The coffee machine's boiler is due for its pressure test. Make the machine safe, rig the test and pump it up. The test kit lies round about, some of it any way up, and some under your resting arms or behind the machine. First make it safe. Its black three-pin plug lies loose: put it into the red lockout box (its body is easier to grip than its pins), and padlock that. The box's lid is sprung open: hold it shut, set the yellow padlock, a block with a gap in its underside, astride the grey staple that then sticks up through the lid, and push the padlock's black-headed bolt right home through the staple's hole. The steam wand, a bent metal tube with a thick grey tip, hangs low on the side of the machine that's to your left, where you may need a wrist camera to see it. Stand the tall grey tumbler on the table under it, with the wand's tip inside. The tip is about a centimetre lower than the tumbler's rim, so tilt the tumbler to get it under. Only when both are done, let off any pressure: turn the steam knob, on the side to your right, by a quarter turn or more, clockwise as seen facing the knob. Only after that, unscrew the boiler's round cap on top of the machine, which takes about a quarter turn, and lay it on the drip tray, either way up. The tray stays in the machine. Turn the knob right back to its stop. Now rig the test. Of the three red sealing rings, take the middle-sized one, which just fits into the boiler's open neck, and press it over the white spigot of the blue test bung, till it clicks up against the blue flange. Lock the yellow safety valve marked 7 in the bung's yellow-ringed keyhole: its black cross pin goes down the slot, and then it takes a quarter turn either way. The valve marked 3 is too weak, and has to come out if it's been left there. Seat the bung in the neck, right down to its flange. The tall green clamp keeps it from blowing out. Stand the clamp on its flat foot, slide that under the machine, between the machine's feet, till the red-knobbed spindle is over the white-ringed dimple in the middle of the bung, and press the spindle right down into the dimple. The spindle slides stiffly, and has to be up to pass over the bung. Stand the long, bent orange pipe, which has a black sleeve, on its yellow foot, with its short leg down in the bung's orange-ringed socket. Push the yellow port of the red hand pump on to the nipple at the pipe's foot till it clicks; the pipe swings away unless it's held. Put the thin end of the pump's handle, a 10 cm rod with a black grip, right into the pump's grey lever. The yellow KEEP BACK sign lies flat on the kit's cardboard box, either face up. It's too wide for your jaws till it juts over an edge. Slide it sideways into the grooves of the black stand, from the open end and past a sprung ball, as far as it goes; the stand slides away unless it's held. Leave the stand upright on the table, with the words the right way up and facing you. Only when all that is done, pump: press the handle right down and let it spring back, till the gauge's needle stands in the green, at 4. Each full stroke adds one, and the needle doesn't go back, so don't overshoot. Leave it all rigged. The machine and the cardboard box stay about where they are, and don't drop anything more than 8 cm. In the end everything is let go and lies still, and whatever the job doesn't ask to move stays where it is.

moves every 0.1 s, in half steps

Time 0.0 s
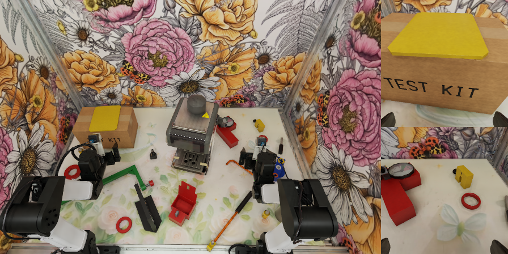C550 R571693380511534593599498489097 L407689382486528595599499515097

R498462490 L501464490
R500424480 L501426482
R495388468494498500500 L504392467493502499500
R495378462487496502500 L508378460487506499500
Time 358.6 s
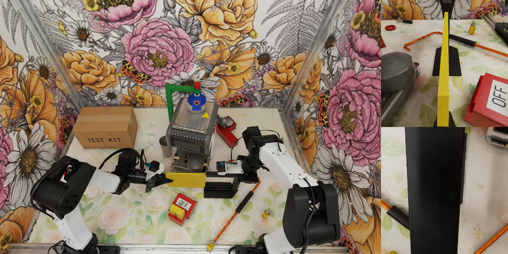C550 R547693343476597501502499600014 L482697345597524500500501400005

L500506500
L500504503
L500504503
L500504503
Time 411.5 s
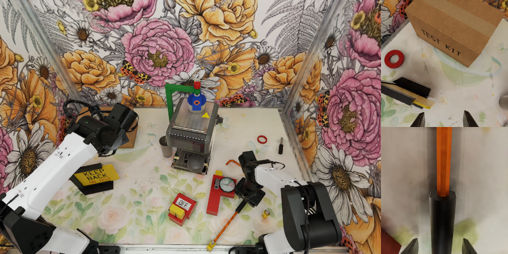C550 R557716331499600496574498433043 L429650362461573555582501557039

R500512492
R500510492
R500508492
R500508489
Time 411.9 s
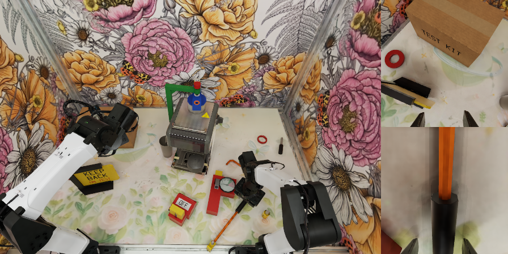C550 R557716331499600497574499433043 L429650362461573555582501557039

R500508489
R500508492
R498504496
hold
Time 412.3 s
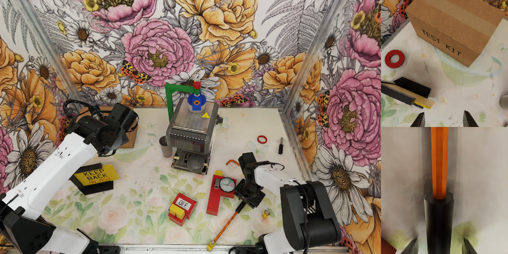C550 R557717330499600496574498433043 L429650362461573555582501557039

R499500499500500500460
R500500497500500500460
R500500500500500500479
R501500499500500500483
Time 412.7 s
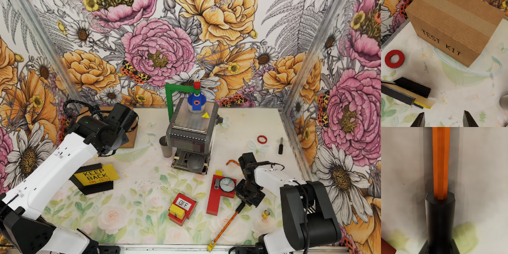C550 R557717330499600496574498433018 L429650362461573555582501557039

R501500499500500500483
R501500499500500500483
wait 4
R500472500
R499444499
R500418500
R499400504
R500426500
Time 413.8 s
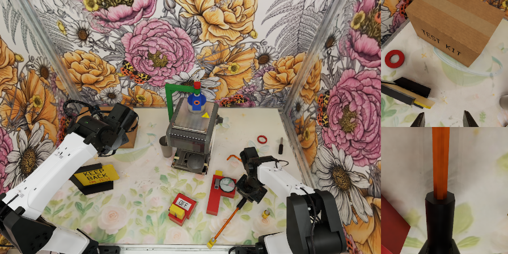C550 R556707332498600498574500433018 L429650362461573555582501557039

R501458490
R503482486493500499490
R501486493
R500486500
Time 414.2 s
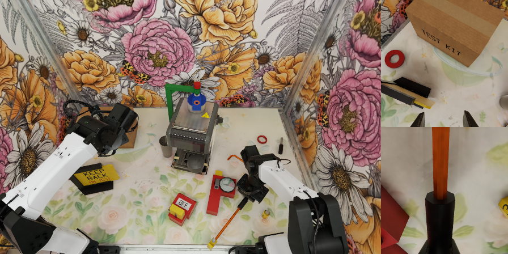C550 R557705330499600495574498433018 L429650362461573555582501557039

R500486503
R500486506
R500490506
R500494503
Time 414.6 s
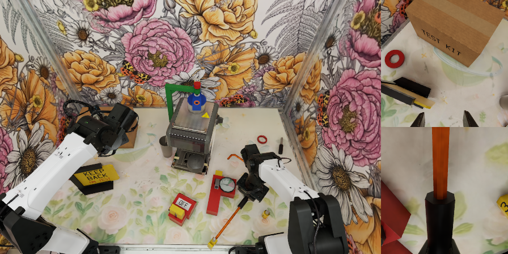C550 R557704330499600495574498433018 L429650362461573555582501557039

hold
hold
hold
hold
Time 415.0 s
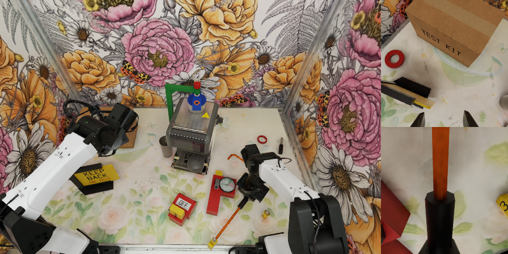C550 R557704330499600495574498433018 L429650362461573555582501557039

hold
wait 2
R504462507513498493490 L524476490504510501500
R509424514524494487490 L546454478507522501500
R512400517532494481490 L557442475510526501500
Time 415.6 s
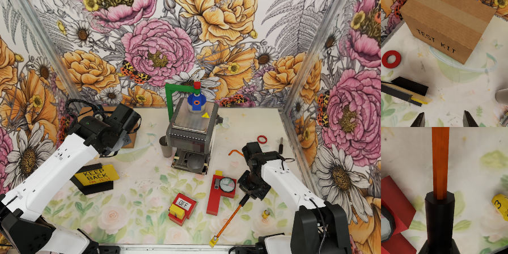C550 R557697332501600504575502434018 L434647360465573559586499552039

R513400512531494480490 L552442478510524501500
R514428503519496480490 L534460485507516504500
R517436500517498480490 L544466489504518504500
R517432505519498480490 L558464489504524504500
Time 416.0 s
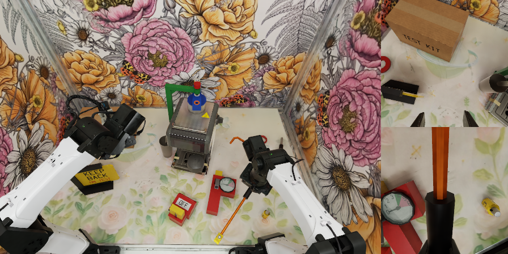C550 R559683333509598518578504438018 L442639357474570566591496541039

R514438508519500483490 L556466493504522501500
R513438512521500484490 L564472497503524503500
R512446514519500483490 L568480501502524504500
R510444515519500483490 L584476503503530503500
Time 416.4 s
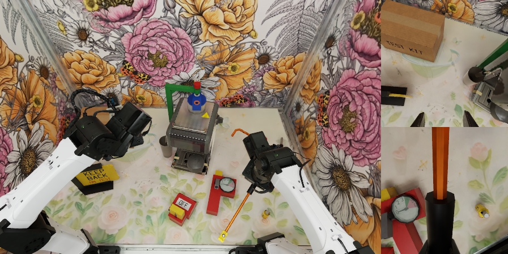C550 R560673334515595528580505441018 L452632356484568572596493528039

R509458514518500487490 L564486503501522501500
R510452518521502487490 L564484503501524501500
R510446521524500484490 L575482503501526499500
R506438525527498484490 L588480504501530499500
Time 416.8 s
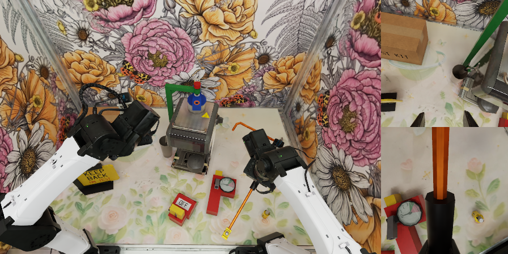C550 R561665336520591536582505443018 L461628355494566575598492516039

R506430531531498482490 L596484504501532499500
R508428532535498481490 L598486508503532500500
R508436532531500482490 L589490508504528498500
R508428538536498479490 L594492512508530500500
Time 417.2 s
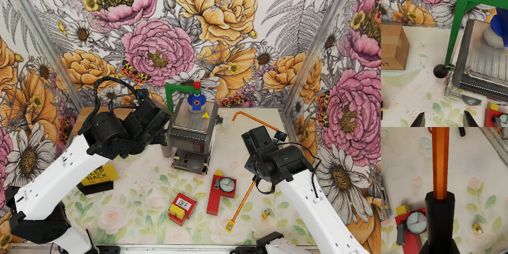C550 R561655338525584548584507446018 L473624355504564577600492501039

R507416545542496477490 L598494514511530500500
R504432540535498481490 L581494514508524500500
R504422548542498479490 L584498520511522500500
R501414557546496478490 L585502524516522501500
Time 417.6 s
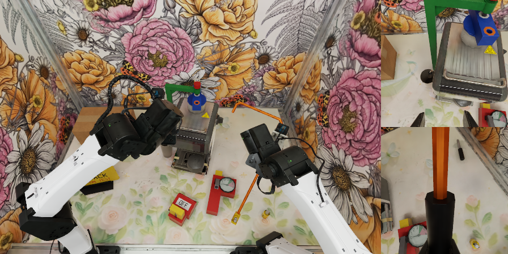C550 R562647341531574559586505450018 L483623356512560579599494489039

R498426551542496482490 L574504521513518501500
R495420557546496483490 L583512527517520502500
R494416558549496481490 L593520533521522507500
R493426554545498485490 L583520529519518507500
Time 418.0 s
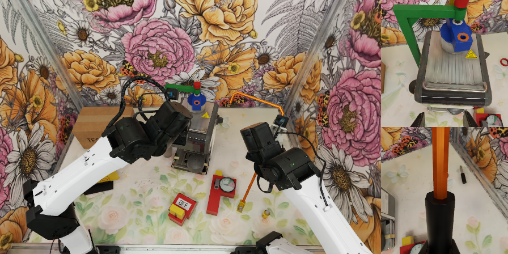C550 R562638346534561571589504454018 L493624358519555581598497478039

R488426558546498483490 L563514524514512505500
R486428561549498483490 L539506518510506501500
R480432567552496481490 L523504514507502498500
R477436570552496481490 L520506511
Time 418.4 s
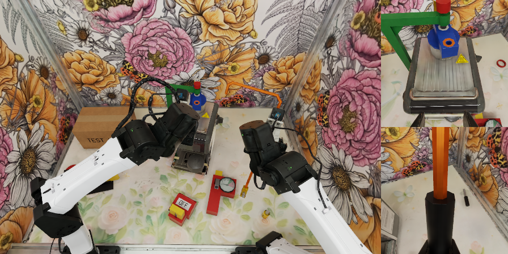C550 R561632353536546581591501459018 L497624360522552583597500475039

R476442571553496482490 L517510508
R472444570553496485490 L516510507
R470452566551496490490 L514510505
R470452560548496493490 L511508505
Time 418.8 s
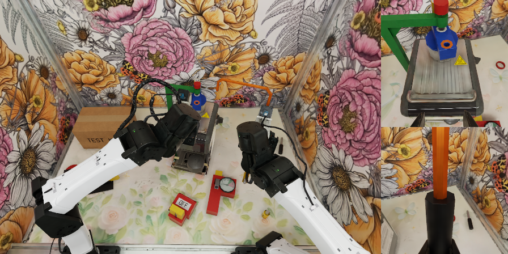C550 R559631360536531588593497463018 L498625361522551583597499475039

R470454554547498498490 L507506504
R470460552544498498490 L504506501
R464478557542498496490
R457490562542496496490
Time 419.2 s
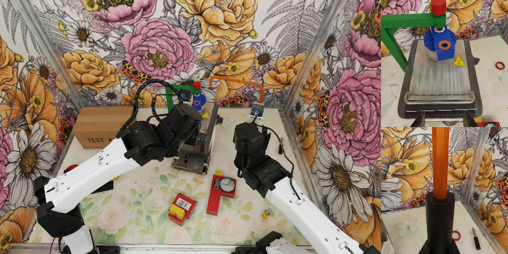C550 R554631369535516592594494465018 L499625361522551583597499474039

R455508559538498501490
R456510549534498505490
R465492530531500511490
R475490520529500514490
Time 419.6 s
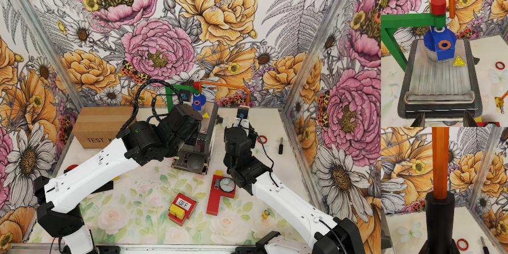C550 R549638376534510594594492467018 L499625361522551583597499474039

R480494515526502514490
R482508513521502512490
R480514512519500510490
R485510507517500511490
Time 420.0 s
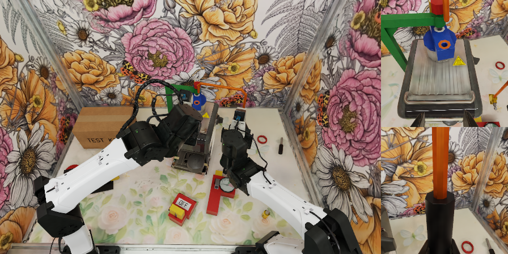C550 R547642378534507594594494467018 L499625361522551583597499474039

R489502503517500511490
R492498503517500511490
R492502500517500511490
R490506502516500510490
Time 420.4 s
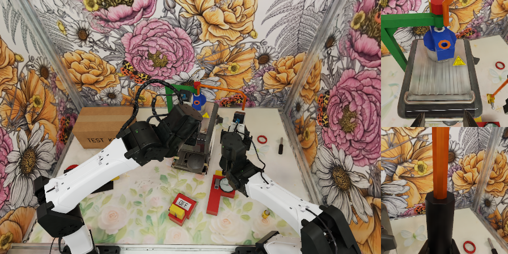C550 R547644378534506594594495466018 L499625361522551583597499474039

R492508503513500510490
R490500502513500510490
R492494500514500511490
R492490500516500510490
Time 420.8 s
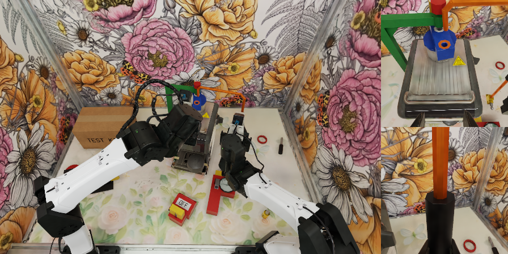C550 R547646378534506594594495466018 L499625361522551583597499474039

R492492500514500511490
R492492500513500510490
R492492500513500510490
R494490500511500508490
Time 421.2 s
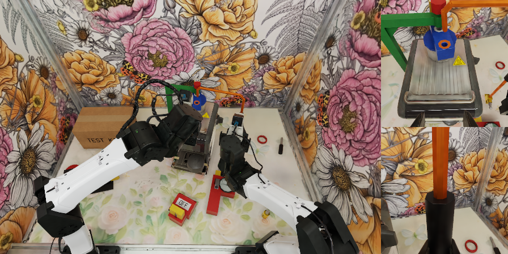C550 R546647378534505594594496466018 L499626361522551583597500474039

R497486500511500508490
R499484501511500508490
R499486501509500505490
R499492501504500504490
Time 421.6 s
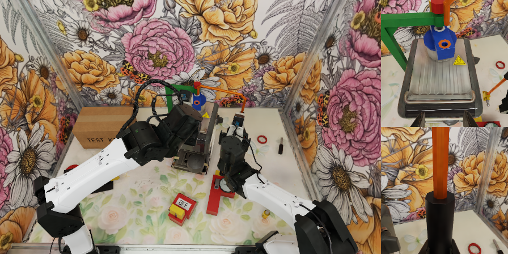C550 R546645378534502594594500466018 L499626361522551583597500474039

hold
hold
hold
R497514500
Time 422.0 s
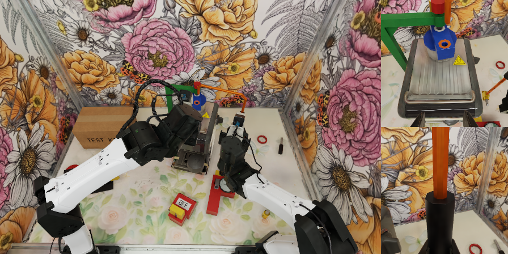C550 R546645378534501594594501466018 L499626361522551583597500474039

R497524500
R496530499
R499522499
R499514499
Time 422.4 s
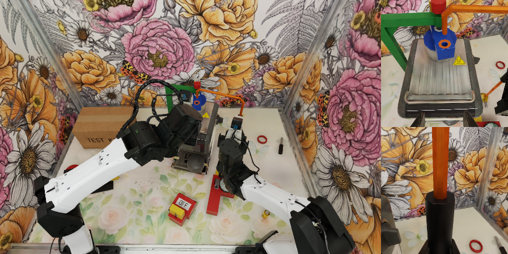C550 R545649378534503594594500466018 L499626361522551583597500474039

R500510500
R499516499
R499520499
R499520499
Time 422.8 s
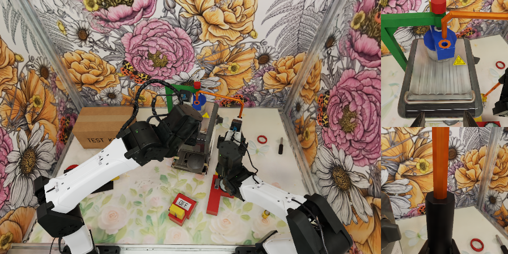C550 R545652378534502594594500466018 L499626361522551583597500474039

R500512500
R500506500
hold
hold
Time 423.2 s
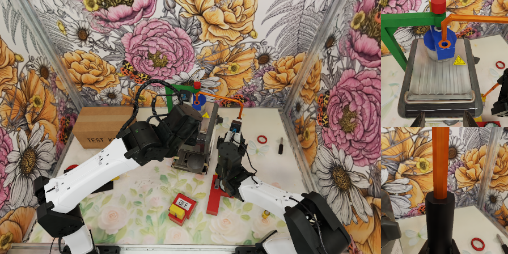C550 R545652378534502594594501466018 L499626361522551583597500474039

hold
hold
hold
R501508499
R501512499
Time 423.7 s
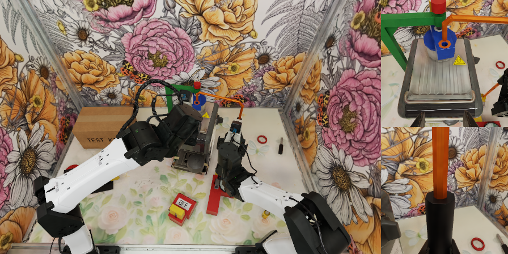C550 R545653378534502594594501466018 L499626361522551583597500474039

R501518499
R500520500
R500518500
R500516500
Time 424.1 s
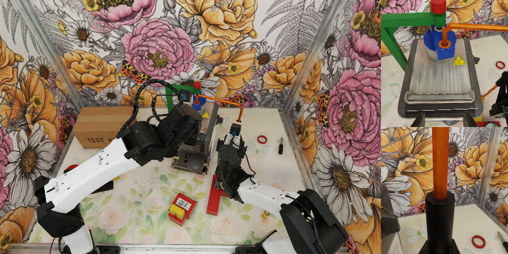C550 R545656378534502594594501466018 L499626361522551583597500474039

R501516499
R503516500
R501516501
R501512501
